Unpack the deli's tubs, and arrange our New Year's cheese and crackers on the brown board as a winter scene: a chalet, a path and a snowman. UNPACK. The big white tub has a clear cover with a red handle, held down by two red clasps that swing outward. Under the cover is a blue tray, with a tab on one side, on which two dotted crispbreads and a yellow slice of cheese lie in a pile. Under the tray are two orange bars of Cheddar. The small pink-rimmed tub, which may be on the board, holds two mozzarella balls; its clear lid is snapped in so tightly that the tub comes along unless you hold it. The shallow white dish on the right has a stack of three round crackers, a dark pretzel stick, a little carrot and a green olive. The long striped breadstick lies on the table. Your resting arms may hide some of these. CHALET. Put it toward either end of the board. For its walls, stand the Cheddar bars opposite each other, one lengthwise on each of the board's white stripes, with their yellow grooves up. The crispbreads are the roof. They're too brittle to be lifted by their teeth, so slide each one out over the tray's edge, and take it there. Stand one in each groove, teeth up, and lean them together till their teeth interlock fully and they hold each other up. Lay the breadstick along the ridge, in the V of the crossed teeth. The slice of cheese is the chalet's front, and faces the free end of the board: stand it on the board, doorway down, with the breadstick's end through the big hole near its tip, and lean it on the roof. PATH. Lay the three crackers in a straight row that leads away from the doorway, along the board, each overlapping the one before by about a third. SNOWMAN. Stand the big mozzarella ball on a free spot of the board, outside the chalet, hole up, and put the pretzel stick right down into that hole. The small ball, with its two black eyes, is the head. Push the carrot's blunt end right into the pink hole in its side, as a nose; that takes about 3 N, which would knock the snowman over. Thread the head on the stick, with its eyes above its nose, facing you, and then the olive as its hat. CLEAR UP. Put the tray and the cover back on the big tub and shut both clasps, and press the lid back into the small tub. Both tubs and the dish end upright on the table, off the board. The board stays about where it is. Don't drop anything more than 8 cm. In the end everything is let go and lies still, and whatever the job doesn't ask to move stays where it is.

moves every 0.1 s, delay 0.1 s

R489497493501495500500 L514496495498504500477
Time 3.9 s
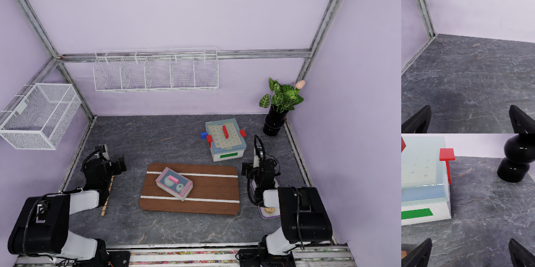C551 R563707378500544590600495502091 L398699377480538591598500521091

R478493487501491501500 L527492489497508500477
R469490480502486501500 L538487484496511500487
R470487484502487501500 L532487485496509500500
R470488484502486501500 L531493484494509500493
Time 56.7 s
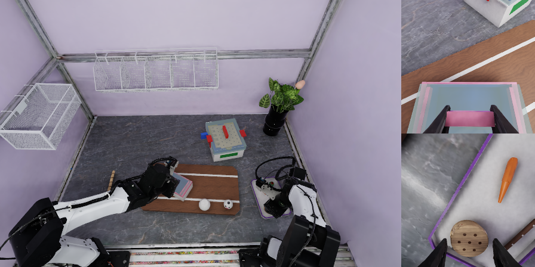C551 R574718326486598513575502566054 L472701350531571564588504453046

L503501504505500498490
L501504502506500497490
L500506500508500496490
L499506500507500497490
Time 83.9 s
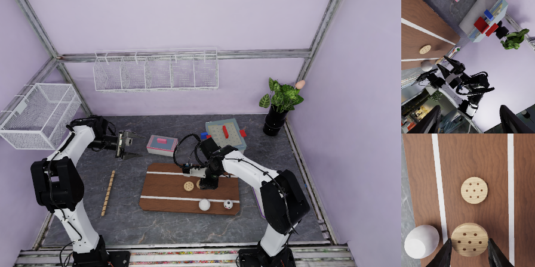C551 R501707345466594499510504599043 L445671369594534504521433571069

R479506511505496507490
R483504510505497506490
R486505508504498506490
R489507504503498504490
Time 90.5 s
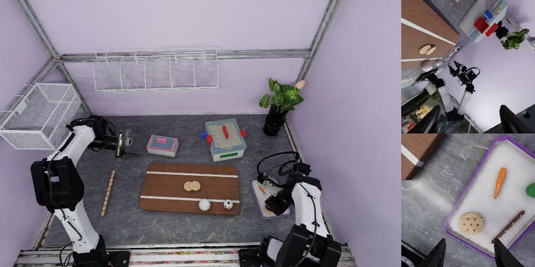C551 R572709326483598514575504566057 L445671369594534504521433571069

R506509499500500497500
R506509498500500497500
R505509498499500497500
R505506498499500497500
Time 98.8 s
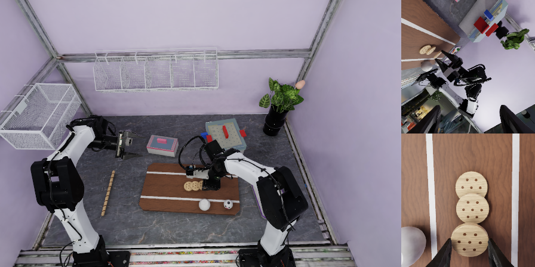C551 R504713347461592498506504600043 L445671369594534504521433571069

R496508505504499501490
R496507505504499501490
R496504505504499501490
R496501505503499501490
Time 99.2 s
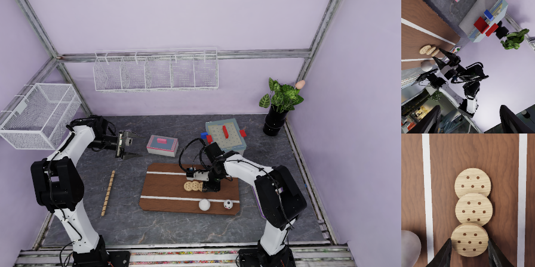C551 R504716347461592499506504600043 L445671369594534504521433571069

R496500505503499500490
R496499504503499500490
R496498505503499500490
R497498505503499500490
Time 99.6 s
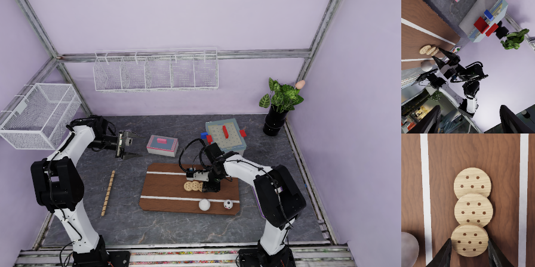C551 R503717347461592499506504600043 L445671369594534504521433571069

R497498504503499500490
R497498504
R498498503
R500499503
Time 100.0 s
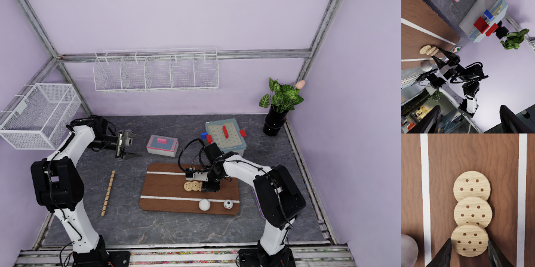C551 R502716347460592499505503600043 L445671369594534504521433571069

R501499503
R501499503
R501499503
R501499502
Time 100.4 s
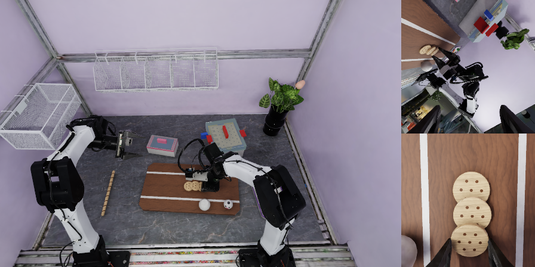C551 R502716347460592500505502600043 L445671369594534504521433571069

R500499502
hold
hold
hold
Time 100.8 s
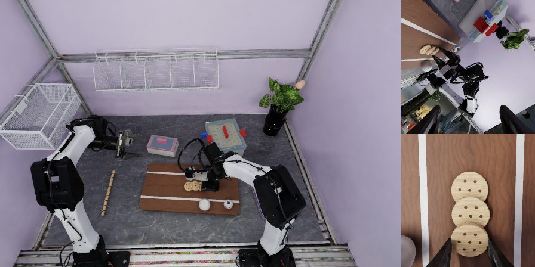C551 R502716348461592501505501600043 L445671369594534504521433571069

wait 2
R501500500500500500515
R500500500500500500515
R500500500500500500514
hold
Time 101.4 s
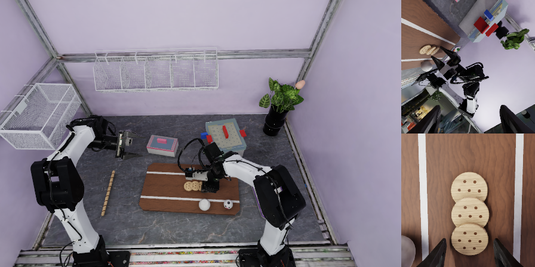C551 R502716348461592501505501600056 L445671369594534504521433571069

hold
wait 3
R501480498
R501460497
R505442485500502500510
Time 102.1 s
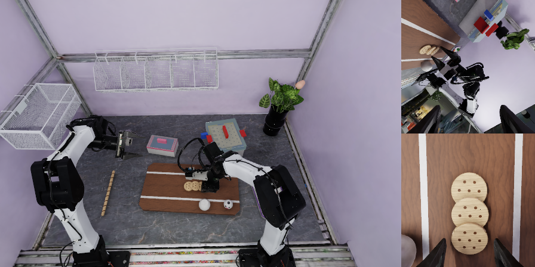C551 R502715348461592500505502600056 L445671369594534504521433571069

R510431470500504501510
R515443455499505500507
R517460448497506499500
R518478448495507498500
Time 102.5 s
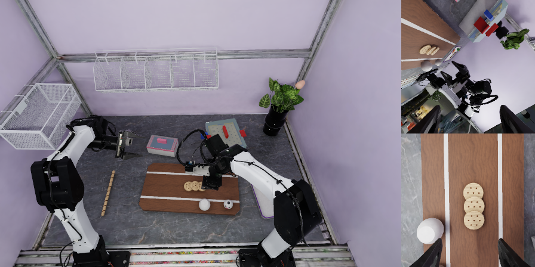C551 R503695343458590506506496600066 L445671369594534504521433571069

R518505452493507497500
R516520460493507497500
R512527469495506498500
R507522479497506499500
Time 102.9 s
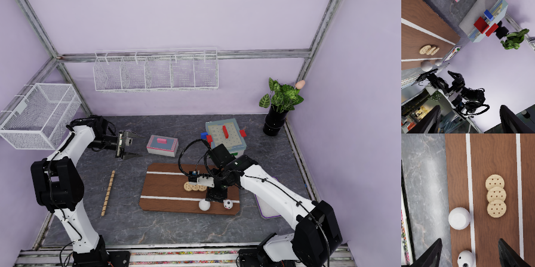C551 R508694330460591504510500600066 L445671369594534504521433571069

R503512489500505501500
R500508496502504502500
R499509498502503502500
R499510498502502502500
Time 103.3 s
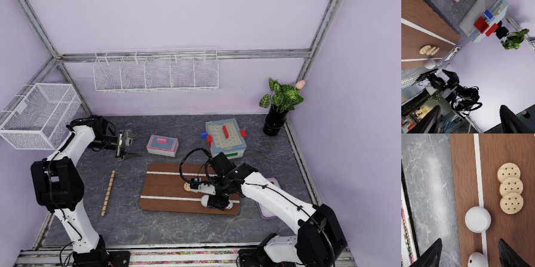C551 R509699326461592503513502599066 L445671369594534504521433571069

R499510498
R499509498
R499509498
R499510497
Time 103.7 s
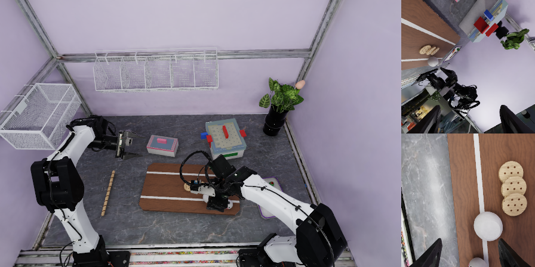C551 R509702326460592504513501599066 L445671369594534504521433571069

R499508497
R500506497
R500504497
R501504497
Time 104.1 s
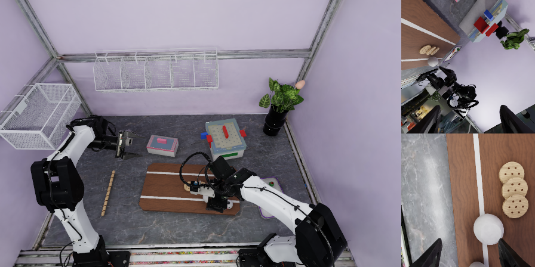C551 R508704326459591505513500599066 L445671369594534504521433571069

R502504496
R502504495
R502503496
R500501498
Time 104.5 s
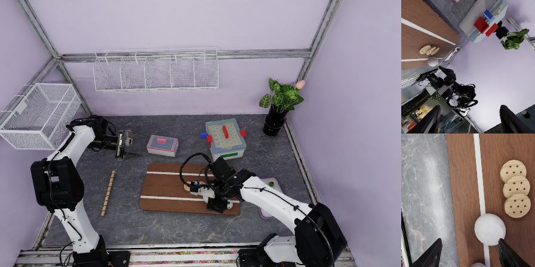C551 R508705326460591505514501599066 L445671369594534504521433571069

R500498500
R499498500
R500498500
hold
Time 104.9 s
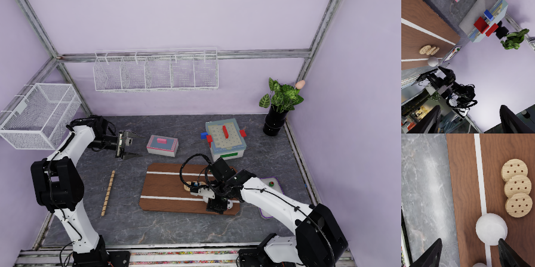C551 R508705326459591505514501599066 L445671369594534504521433571069

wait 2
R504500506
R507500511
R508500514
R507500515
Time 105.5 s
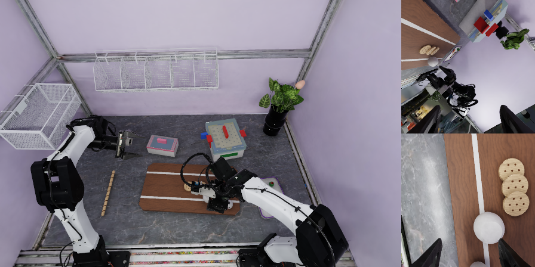C551 R509705327460591506516500599066 L445671369594534504521433571069

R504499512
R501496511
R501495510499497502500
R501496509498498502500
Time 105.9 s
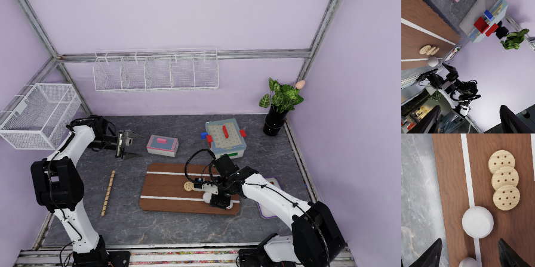C551 R512706331461592507516499599066 L445671369594534504521433571069

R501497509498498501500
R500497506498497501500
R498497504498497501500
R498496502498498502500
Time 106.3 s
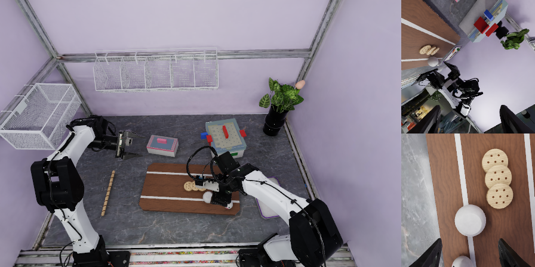C551 R513705333461592507516499599066 L445671369594534504521433571069

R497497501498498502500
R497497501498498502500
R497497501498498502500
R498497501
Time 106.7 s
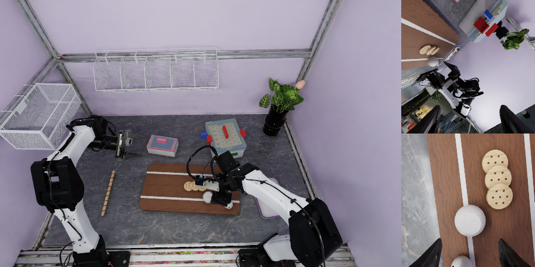C551 R513705333460592506516500599066 L445671369594534504521433571069

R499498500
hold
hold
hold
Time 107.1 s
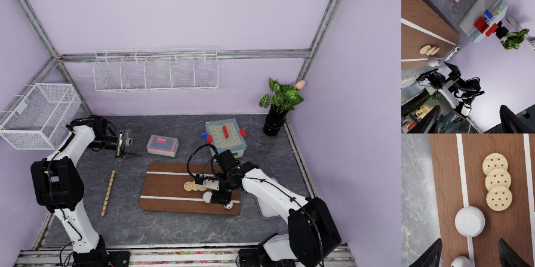C551 R512705333459591505514501599066 L445671369594534504521433571069

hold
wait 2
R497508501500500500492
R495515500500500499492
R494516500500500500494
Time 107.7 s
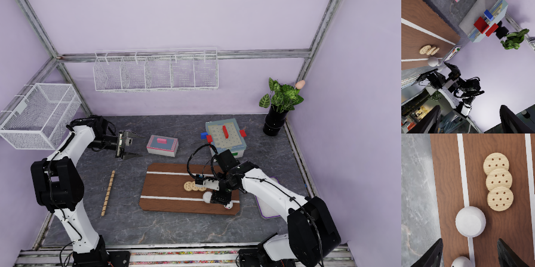C551 R512705333459591504514502599062 L445671369594534504521433571069

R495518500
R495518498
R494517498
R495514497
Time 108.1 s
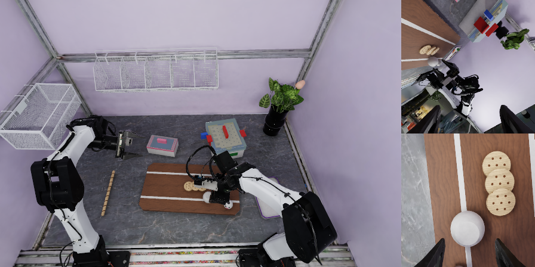C551 R511709334459591504514502599059 L445671369594534504521433571069

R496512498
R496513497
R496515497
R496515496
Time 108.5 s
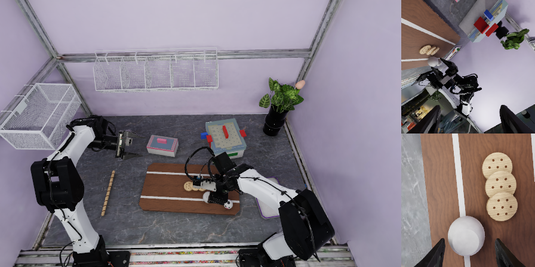C551 R510711335458591505514501599059 L445671369594534504521433571069

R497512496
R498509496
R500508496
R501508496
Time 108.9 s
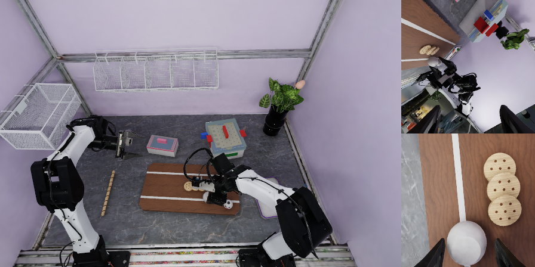C551 R509712335458591505514501599059 L445671369594534504521433571069

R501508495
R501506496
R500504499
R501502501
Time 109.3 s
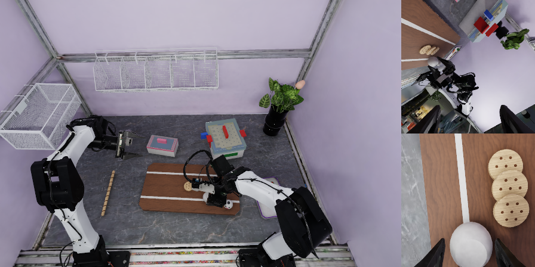C551 R509714334458591504514502599059 L445671369594534504521433571069

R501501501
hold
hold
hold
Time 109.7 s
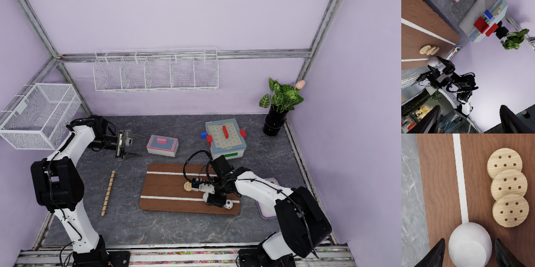C551 R509714334459591505515502599059 L445671369594534504521433571069

hold
R500500500500500500460 L513501493500500501500
R500500499500500500460 L526501486500501502500
R500500499500500500460 L531500482
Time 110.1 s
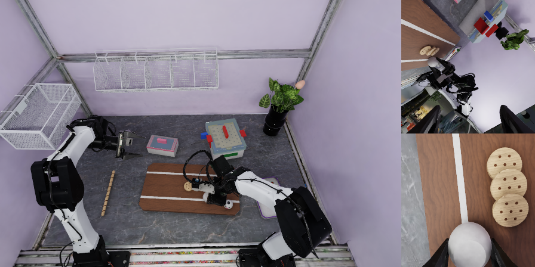C551 R509714334459591505515501599047 L446672368594534504521434572069

R500500499500500500460 L537493482503501502500
R500500499500500500460 L536492485504499501500
L531495488503497500500
L531497494503497500500
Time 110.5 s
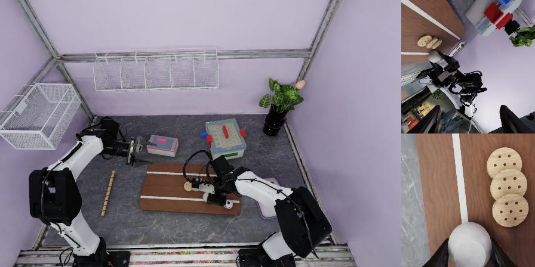C551 R509714334459591505515501599047 L458673360594535500524436573069

L531498500504496499500
R500485499 L529498506505496499500
R500470499 L526499507505496499500
R500462499 L519496510505496499500
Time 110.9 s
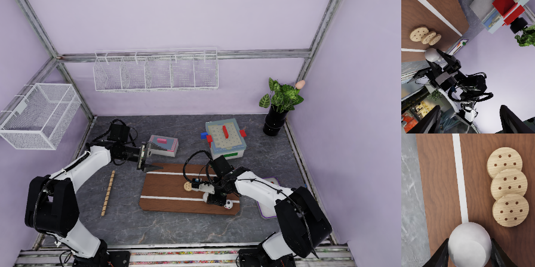C551 R509714333460592504515502599047 L468675357594535499524437574069

R496453506503503503490 L511494509505497500500
R493453509505507505490 L505492507505497500500
R490461510506513508490 L501493505505498500500
R486467514507518511490 L501494504505498500500
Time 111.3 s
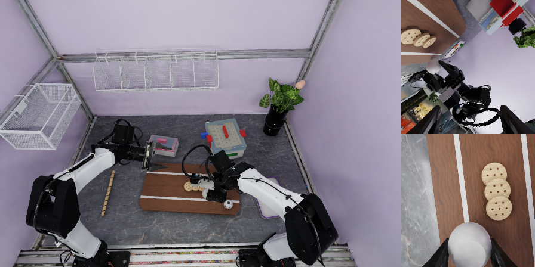C551 R508704334458591507518500598047 L471675358594535501523437574069

R483470519508521514490 L501494502504499500500
R482473523509523517490 L501494502504499500500
R481474525509524519490 L501495501504499500500
R480472526510524520490 L501495500503499500500
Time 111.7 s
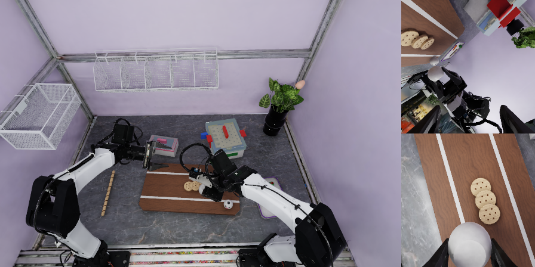C551 R504699336453586518532498595047 L471675359594535502522436574069

R478469528510523523490 L500497499
R478466530511523525490
R479464531510522526490
R478462530510521528490 L500502499
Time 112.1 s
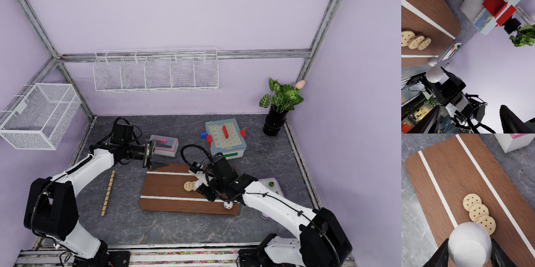C551 R499696340445576533554502584047 L472674359594535504521433572069

R477460530510520529490
R478458529510519531490
R478456529509517532490
R479455530509517533490
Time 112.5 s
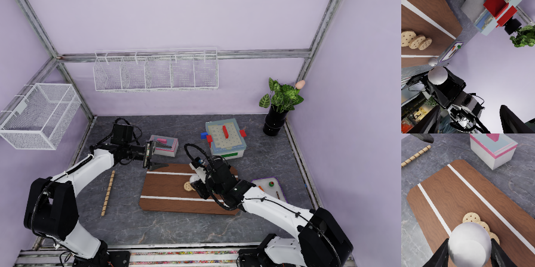C551 R494693344438563546567513574047 L472674359594535504521434572069

R479455529508515533490
R479457528507514533490
R480459526506513534490
R481457525506512534490
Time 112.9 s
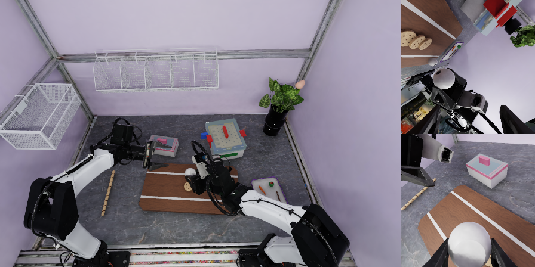C551 R489688349431546555571529564047 L472674359594535504521434572069

R482457524506511535490
R484457524507510535490
R489460520507508529490
R490462518507506527490
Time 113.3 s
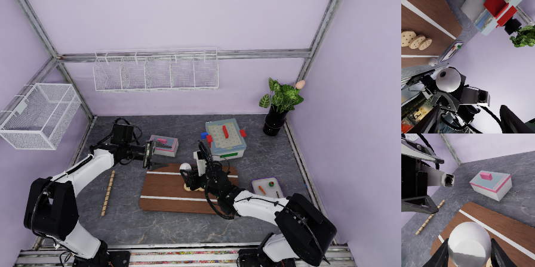C551 R483686354427530561567548557047 L472674359594535504521434572069

R491462516507506526490
R491467515507505526490
R495471512507504520490
R496471511507504520490
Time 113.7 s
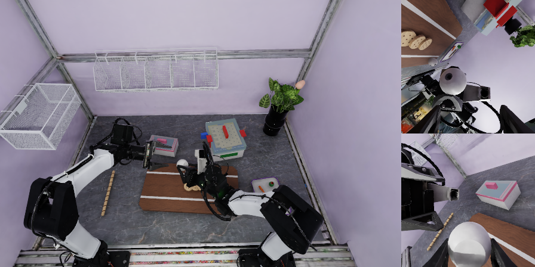C551 R480684357425517564560560553047 L472674359594535504521434572069

R495468512507504520490
R494470512506504522490
R495473511506504520490
R497471510507503517490
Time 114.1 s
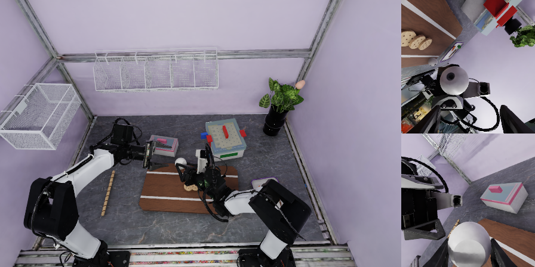C551 R478684358425509566553568551047 L472674359594535504521434572069

R499469508508503513490
R501469507508503510490
R501473507507503508490
R501476506507502507490
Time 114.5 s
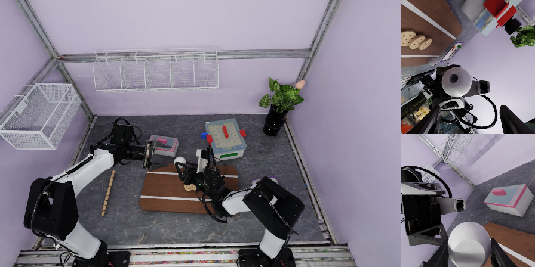C551 R478682359426503567549571551047 L472674359594535504521434572069

R500476506507502507490
R500479506506502506490
R500484505504502504490
R500490504502501502490
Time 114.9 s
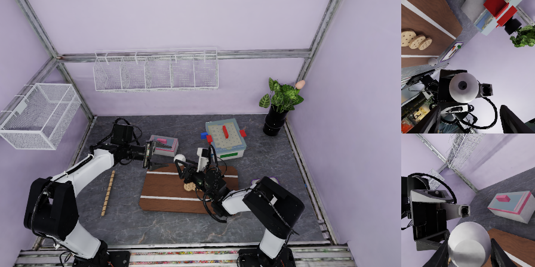C551 R478678360427497568546571553047 L472674359594535504521434572069

R500497502
hold
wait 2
L508501499
L514503498500501499500
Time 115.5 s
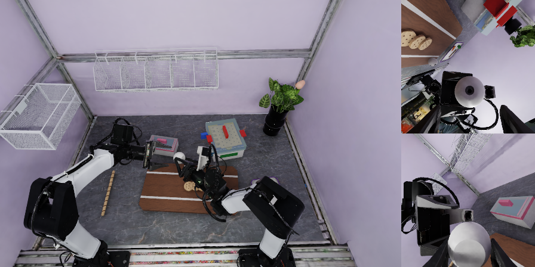C551 R478676360427495568545571554047 L472674359594535504521434572069

L515503498
L513502502
L511501506
L510502507
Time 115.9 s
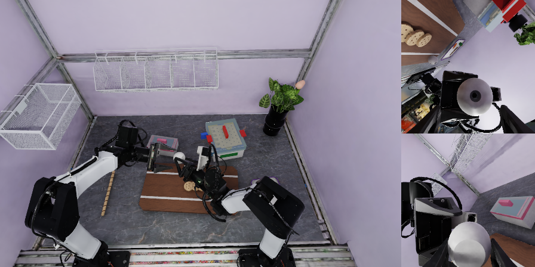C551 R478676360427495568545571554047 L476675357594534502523434572069

L507503506
L506505506
L507507506
L509508506
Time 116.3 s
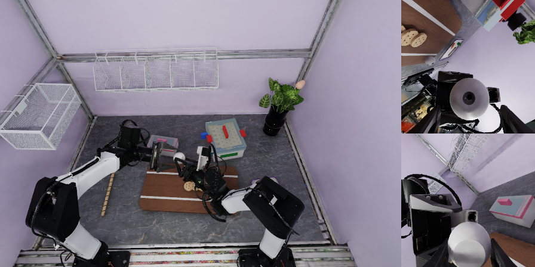C551 R478676360427496568546571553047 L479674357594534502522433571069

L508509506
L505509506
L502509507
L501510506498499500460
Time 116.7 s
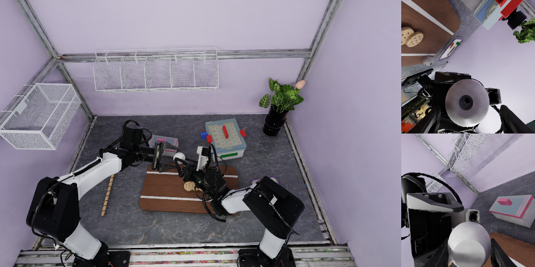C551 R478676360427496568546571553047 L481674357594533503522433571069

L501509506498499500460
L501509506498499501460
L500507506499499501460
R500498498 L500506505499499501460
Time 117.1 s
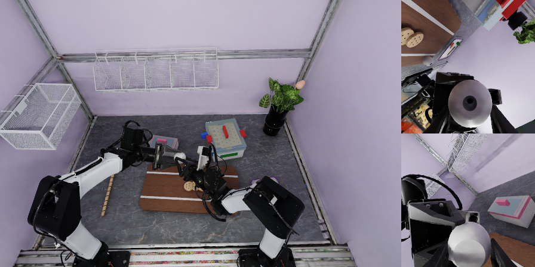C551 R478677361428496569547571552047 L481675358594533502522433571047

R499496498 L499505504500499501460
R499495498 L499503503
R499495497502499502490 L499502502
R499495497502499502490 L500502502
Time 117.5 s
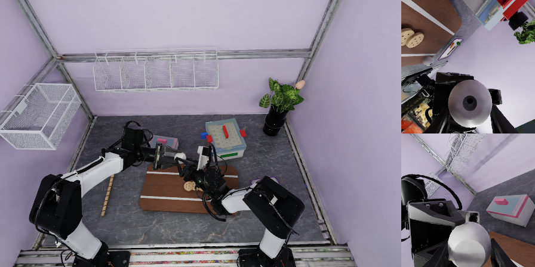C551 R478678361428497570548571551047 L482676358595532501522434572047

R499495498502499502490 L500502502
R499495498502499502490 L499502502
R499495498502499501490 L499502502
R499495498502499501490 L500502502
R499495498 L500502501
R499495498 L500502502
R499495498 L499502502
R499495498 L499502501
R498495498
R498495498
R498495498 L500502501500499501516
R498495498 L500502501500499501516
R498495498 L500502501500499501514
